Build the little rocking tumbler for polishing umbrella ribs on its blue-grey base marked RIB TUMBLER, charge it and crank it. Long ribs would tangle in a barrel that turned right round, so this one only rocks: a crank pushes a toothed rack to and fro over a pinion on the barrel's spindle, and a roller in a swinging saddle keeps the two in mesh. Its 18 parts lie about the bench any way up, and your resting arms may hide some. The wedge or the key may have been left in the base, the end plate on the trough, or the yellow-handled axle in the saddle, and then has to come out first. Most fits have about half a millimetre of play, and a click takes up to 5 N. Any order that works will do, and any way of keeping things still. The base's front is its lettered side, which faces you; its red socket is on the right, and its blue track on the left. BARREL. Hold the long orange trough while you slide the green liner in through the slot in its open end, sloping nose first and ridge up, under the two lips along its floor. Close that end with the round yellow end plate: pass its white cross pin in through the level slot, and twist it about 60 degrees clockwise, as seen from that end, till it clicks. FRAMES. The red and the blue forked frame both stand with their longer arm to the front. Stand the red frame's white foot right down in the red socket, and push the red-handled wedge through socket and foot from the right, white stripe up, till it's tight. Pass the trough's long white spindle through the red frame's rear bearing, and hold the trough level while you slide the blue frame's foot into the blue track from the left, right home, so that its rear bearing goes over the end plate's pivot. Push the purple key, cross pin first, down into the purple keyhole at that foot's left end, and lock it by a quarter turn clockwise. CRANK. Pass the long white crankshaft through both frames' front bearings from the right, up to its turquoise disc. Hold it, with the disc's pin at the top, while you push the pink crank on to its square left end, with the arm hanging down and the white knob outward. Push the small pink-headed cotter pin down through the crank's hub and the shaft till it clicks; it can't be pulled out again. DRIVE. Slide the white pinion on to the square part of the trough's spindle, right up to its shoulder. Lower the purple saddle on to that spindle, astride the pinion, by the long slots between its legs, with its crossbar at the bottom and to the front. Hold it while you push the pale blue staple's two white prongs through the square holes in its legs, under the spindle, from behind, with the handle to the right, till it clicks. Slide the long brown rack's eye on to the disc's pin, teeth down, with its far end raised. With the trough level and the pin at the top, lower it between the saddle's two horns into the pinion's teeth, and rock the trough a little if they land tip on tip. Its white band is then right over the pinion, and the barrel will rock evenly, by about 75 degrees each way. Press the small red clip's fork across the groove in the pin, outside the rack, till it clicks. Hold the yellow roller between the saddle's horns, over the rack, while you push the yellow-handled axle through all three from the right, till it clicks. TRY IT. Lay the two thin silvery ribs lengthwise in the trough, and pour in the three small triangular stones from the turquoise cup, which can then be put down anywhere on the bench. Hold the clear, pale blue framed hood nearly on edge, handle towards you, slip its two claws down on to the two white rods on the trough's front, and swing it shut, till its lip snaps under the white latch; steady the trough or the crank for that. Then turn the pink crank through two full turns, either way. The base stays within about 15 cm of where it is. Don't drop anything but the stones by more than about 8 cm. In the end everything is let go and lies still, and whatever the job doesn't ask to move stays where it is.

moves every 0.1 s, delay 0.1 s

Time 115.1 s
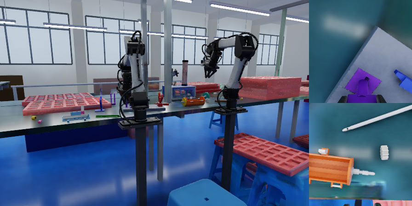C510 R597521617479592535588502548024 L451558572491598515571496570028

L498501499499471501490
L498501499498471501490
L498501499498471501490
L499501499498471502490
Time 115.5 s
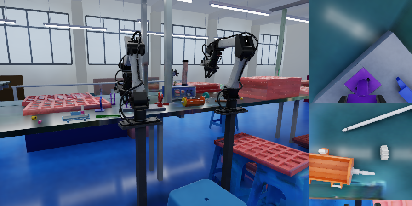C510 R597521617479592535588502548024 L451558572489599512552495585028

L499501499499471502490
L499501499499471502490
L499501499499472502490
L499501499498472502490
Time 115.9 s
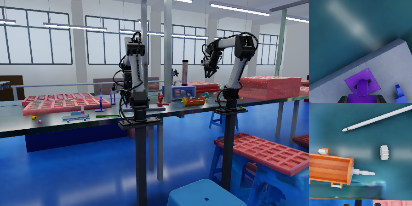C510 R597521617479592535588502548024 L451558572487599509530495595028

L499501499498472502490
L499501499498472502490
L499501499498472503490
L499501500498475503490
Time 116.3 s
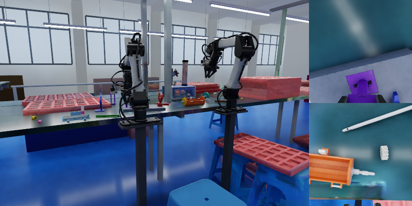C510 R597521617479591535588502548024 L451558572486599505505496600027

L499501502499477503490
L499501502499484503490
L499501502499490503490
L499501502499494504490
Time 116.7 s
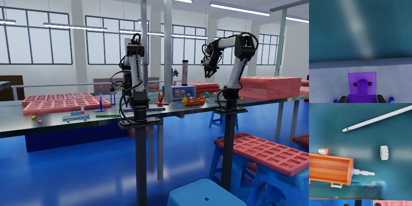C510 R597521617479591535588502548024 L451558572486599502489496599027

L499501502499496504490
L499501502499497504490
L498501502499498503490
L498501502499498503490
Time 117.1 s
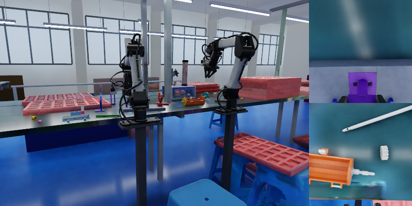C510 R597521617479591535588502548024 L451558572485599501486497599027

L498501502
L498501501
L498501501
L498501500
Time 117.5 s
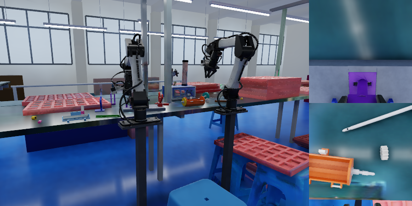C510 R597521617479591535588502548024 L451558572483599500485497599027

L499499499500501499490
L501497498
L500496498
L498495500501501500490
L498494501
L498492501
L499491500
L499491500
L500489499500501499490
L500488498
L500485498
L500484497
L500482497
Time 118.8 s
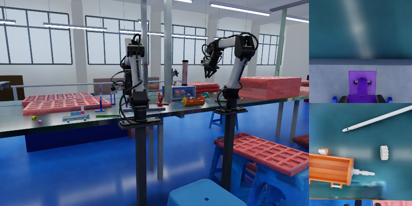C510 R597521617479591535588502548024 L451557572483599500485498599027

L500481497
L500482497
L500482498
L500482498
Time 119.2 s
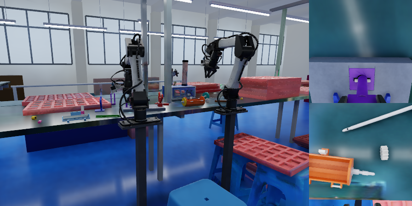C510 R597521617479591535588502548024 L451555572483599500485498599027

L500483497
L501486495
L502489492
L502489491
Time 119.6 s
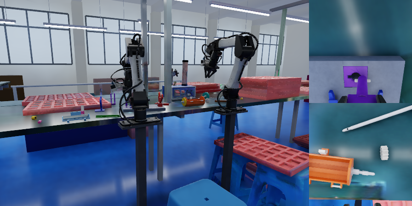C510 R597521617479591535588502548024 L451554574483599501485496599027

L502489491
L502489491
L502489492
L501490494
L501490496
L501492499
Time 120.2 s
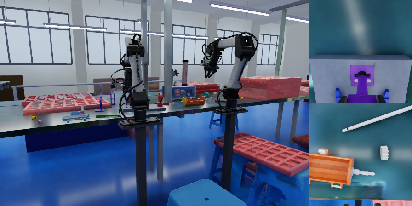C510 R597521617479591535588502548024 L451553572484599499485499599027

L501495500
hold
hold
hold
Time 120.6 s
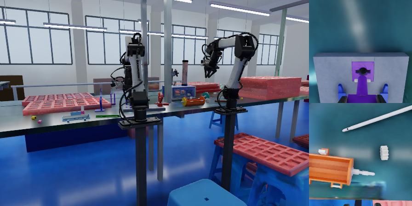C510 R597521617479591535588502548024 L452551572484599500486497599027

hold
hold
hold
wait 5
R499504499499493498540 L501491499499501499490
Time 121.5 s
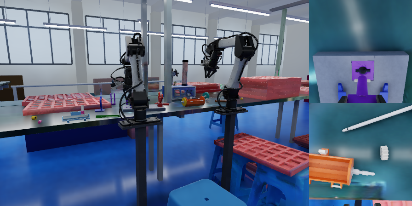C510 R597521617479591535588502548024 L452551572484599500486497599027

R498508498498486496540 L502481498499502498490
R498512499497480495540 L500472510504508498490
R496515498495476495525 L499469521509514498490
R495517497494473496516 L498475527513518499490
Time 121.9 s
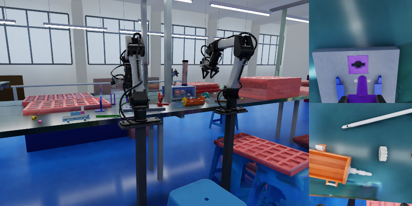C510 R598524618480593531581498559084 L452545575485599505492494599027

R495517495494471496500 L496481530515520500490
R495516494494470498500 L495488534517522501490
R494515492494470499500 L493491541520522502490
R494516491494469500500 L493492543522523504490
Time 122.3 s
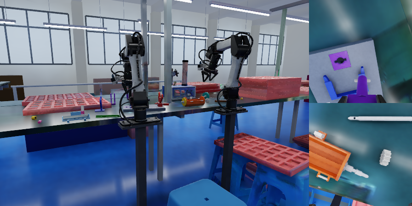C510 R598529620478595522564497577087 L451542582489598518511483598027

R494516490493469501500 L493493542522523505490
R494516489493469502500 L493494539521523506490
R494515488493469503500 L493494539521522507490
R494514487493469504500 L493493539522522508490
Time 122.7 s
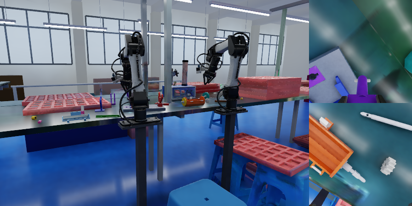C510 R598534621475596513540498591087 L450541591492593535532469590027

R494514486493469505500 L494492539522522509490
R494514485493469506500 L493490539523522511490
R494515483493470508500 L493488539524522512490
R494514482493470509500 L493486538524521513490
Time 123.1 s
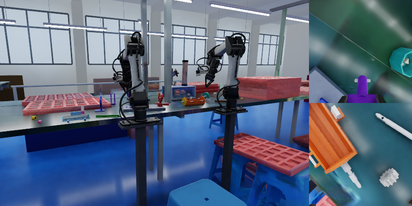C510 R598539622471596505514499599087 L449542598495587549552460576027

R493513482493470510500 L493484538524521513490
R492514481493470511500 L493482538525521514490
R492513481494471512500 L493482537525520515490
R493511482495474513500 L493484535524520516490
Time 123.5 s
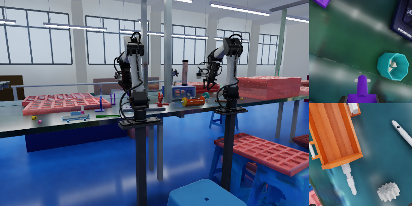C510 R598545623466594497487499599087 L448542605497578562569456558027

R493511483495476514500 L494484534524519517490
R489514483495481512500 L494484533524519518490
R486518482494485511500 L495486531524519518490
R483519479493491508500 L495488530524518519490
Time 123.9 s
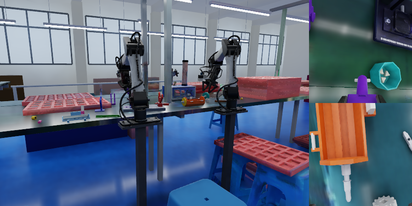C510 R597549624461592492468495595087 L448540611499567574583459538027

R483522476491495506500 L495490529524518519490
R486518475490497505500 L495494528523517520490
R488511477490498505500 L496497527523517520490
R490506479490499505500 L496502524522516521490
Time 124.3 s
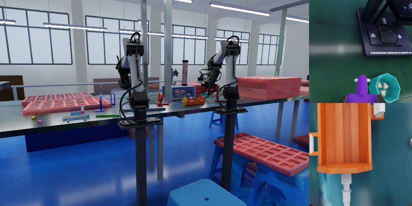C510 R596553622460591490465494594087 L447537617502554584594470518027

R491505479490499504500 L497504522523515521490
R491505478490499504500 L497510521523514522490
R492505478490499504500 L498515520524514523490
R492505478490499504500 L499525516522512521490
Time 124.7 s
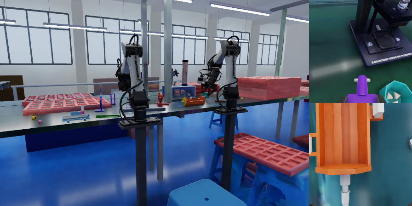C510 R595554622459591490465494594087 L447543621505542590599485501027

R493504480491499503500 L500530511520511519490
R495502484492499502500 L499520508517508514490
R498500488494500501500 L499515506514505510490
R500499491495500501500 L498510504512504507490
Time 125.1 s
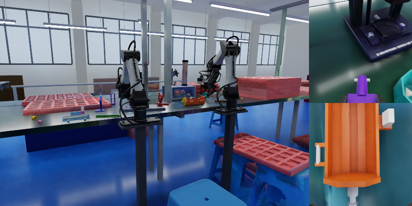C510 R593555619457589485464498593087 L447554623507536593600497493027

R501500494497500500500 L499510503510503505490
R501500496 L500516500507502503490
R501500498 L500518499506501502490
L500517498505501501490
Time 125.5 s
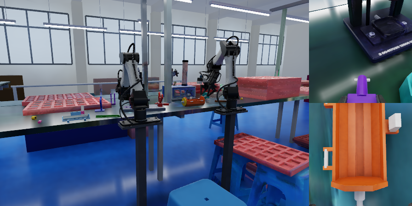C510 R593555617456588482464501593087 L447558624508533594600500492027

L500515498505501501490
L500514498505501501490
L500513498505501501490
L500514498504501501490
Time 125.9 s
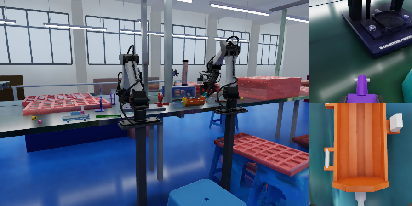C510 R593555617456588482464501593087 L447561624508533594600500492027

L500514498504501500490
L500512498504501501490
L500509498504501501490
L500505498505501501490
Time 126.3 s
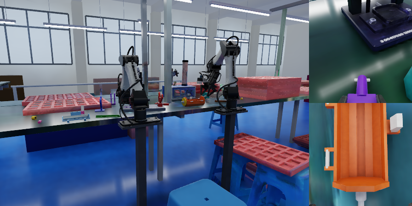C510 R593555617456588482464501593087 L447564623508534594600500492027

L500504499505501501490
L500504499505501501490
L500504499505501501490
L500503498504501501490
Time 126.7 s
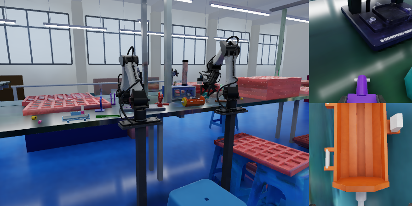C510 R593555617456588482464501593087 L447564623508533594600500492027

L500503498503501500490
L500502498
L500502499
L500502499
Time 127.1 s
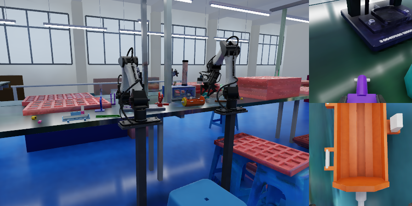C510 R593555617456588482464501593087 L447564623509530595600501491027

hold
L500502500
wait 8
L500501500499499500518
L500502500499499500518
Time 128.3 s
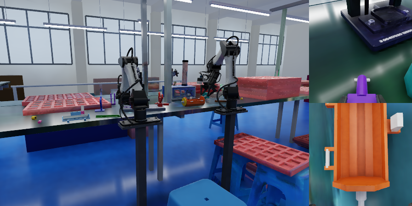C510 R593555617457588482464501593087 L447564623509529595600501491028

L500501500499500500516
L500498500
L500494501
L499493502
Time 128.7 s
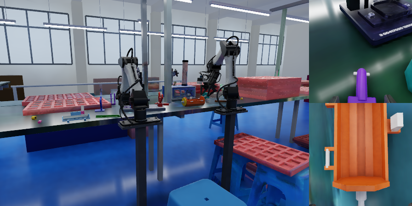C510 R593555617457588482464501593087 L447566622509532594600500491043

L499493502
L499493502
L499493502
L499494502
L499494502
L499494502
L500494502
L499494502
L499494501
L500494501
L500494501
L499494501
L500494501
L500495501
L499495501
L500495501
L500497501
hold
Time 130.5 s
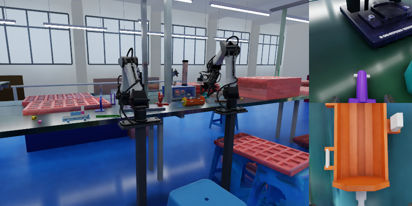C510 R593555617457588482464501593087 L447565623509531595600500491043

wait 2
R499502502
R498503504502501500500
R494510503
R490516502
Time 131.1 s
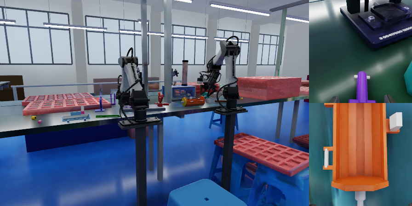C510 R593555617456588483464500593087 L447565623509531595600500491043

R491513502
R491513503
R492514503
R491516500
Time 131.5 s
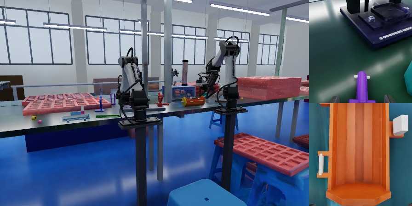C510 R591559616457589484463498593087 L447565623509531595600500491043

R493513500499503501500
R494511501499503501500
R494511501498503500500
R493511500498502500500
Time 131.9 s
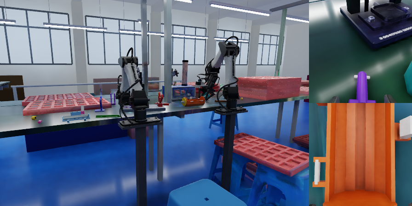C510 R590562616457589485463498593087 L447565623509531595600500491043

R493511499497502500500
R495511499496502500500
R496510498496502500500
R496510497496502500500
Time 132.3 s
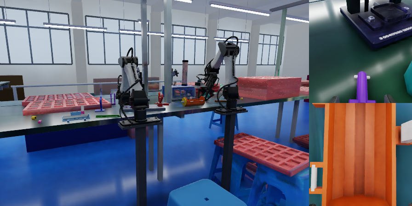C510 R589563616457589485462497592087 L447565623509531595600500491043

R497510497495502500500
R497509498495502500500
R497508499496502500500
R497508499496503500500
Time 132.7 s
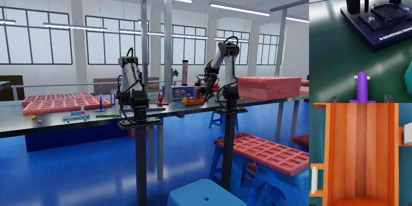C510 R588563615457589485462497592087 L447565623509531595600501491043

R497508499496503500500
R498507499496502500500
R498504499497501500500
hold
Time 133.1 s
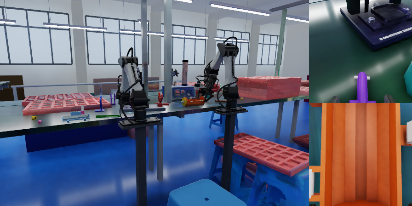C510 R588565615457589482463501593087 L447565623509531595600501491043

hold
R499498501
R499499501
R499498501
R499498501
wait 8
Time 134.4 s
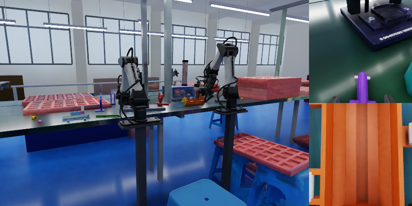C510 R588565614457588482464501593087 L447565623509531595600501491043

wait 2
R500499501501500500477
R500500500500500500477
R501500500500500500487
hold
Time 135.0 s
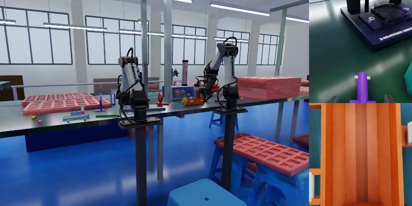C510 R588565615457589482464501593068 L447565623509531595600501491043

hold
hold
R500500500500500500460
hold
hold
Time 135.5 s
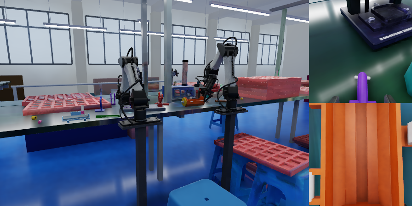C510 R588565615457589482464501593068 L447565623509531595600501491043

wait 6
R501492497499500500490 L500498489
R502484494497500500490 L501495478499501500500
R501473493496500500490 L500488468497501498500
R501463494496500500490 L497476464496500496500
R501448493496500499490 L495453476497500494500
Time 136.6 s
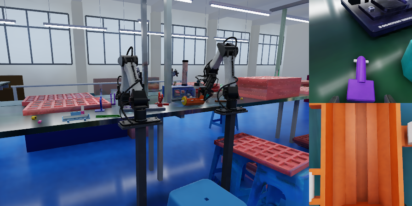C510 R588561615457588481464503593068 L446564616507533594600499493044

R502437491496501499490 L497443484495501492500
R501429487497501498490 L502440488494502490500
R501427482497502498490 L505441488492502489500
R496430476499503496490 L506443483491501487500
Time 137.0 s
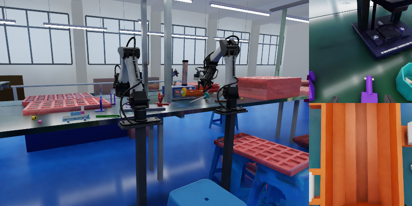C510 R587542618457589484464499593068 L443542614506531595600497495044

R491432473500503494490 L508444477490501485500
R477441473503504492490 L510447467490500481500
R467448476505506491490 L511450460489499478500
R463466479504508492490 L511465458489498477500
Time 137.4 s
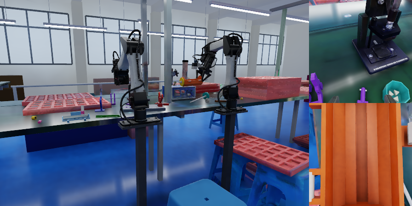C510 R579523613461592490462494592068 L442521608506533594599487498044

R464479484503509493490 L512477460490498477500
R466487490504511493490 L512488463490499476500
R479490498504510495490 L512498473491500481500
R475492501505509497490 L511501474492500482500
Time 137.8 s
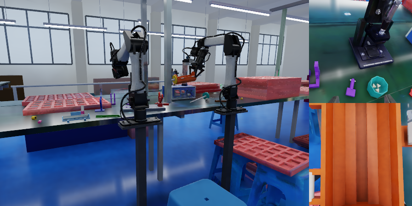C510 R566518606468594491462496593068 L442514598507537593596471504044

R470495502505508498490 L511500474494499482500
R461497501507507498490 L510498470494498480500
R452495499507506500490 L511499467494498479500
R451493503509507502490 L514505466493498478500
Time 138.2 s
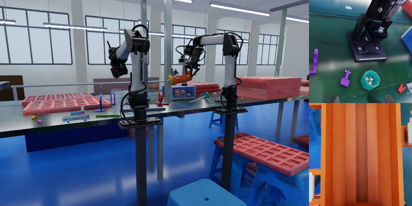C510 R557518601473596491464498593068 L441511593508538592591459509044

R450491508510509504490 L516511465491498477500
R449490509511509505490 L516513465491498476500
R447490509510508506490 L516512465491498476500
R446490509510508507490 L517511466492498476500
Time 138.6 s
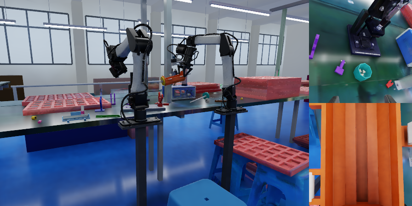C510 R544518597474597495465496594068 L442511585509540591583446516044

R445490508510508508490 L518511466492498476500
R445489508511508509490 L520511466493498476500
R444489507511508510490 L519510467493498476500
R442489508511508511490 L520511468493498477500
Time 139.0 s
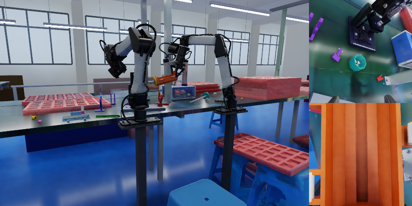C510 R531518594473596499467492594068 L443511577510542590571434523044

R441489508510508512490 L520511469494498477500
R440490507510507513490 L521513469494498476500
R440492506510507514490 L519516471495498477500
R440494504510507515490 L518519473496498478500
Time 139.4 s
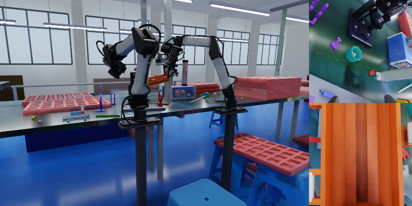C510 R517519591470595502469488594068 L444512570511542590559425528044

R439494504509508516490 L518521474496498479500
R450491508509507515490 L517517480497499482500
R450493508508507516490 L517523482498500484500
R448496507508507517490 L516532482498500484500
